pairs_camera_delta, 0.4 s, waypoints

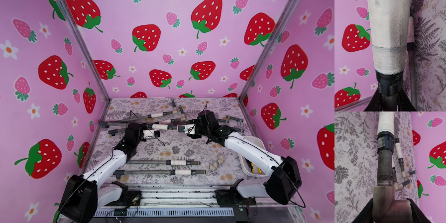R 112 89 819, -54 -3 84, 4 -100 0, 45. L -134 90 869, 22 -38 90, 4 92 39, 22. Camera 894, -2 -64 -77

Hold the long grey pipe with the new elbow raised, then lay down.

R: position x=+1 y=+3 z=+2 rotation rx=-0.3 ry=+1.1 rz=-0.6 grip=-45 | L: position x=-2 y=+1 z=+1 rotation rx=-0.6 ry=-1.2 rz=-1.7 grip=-22
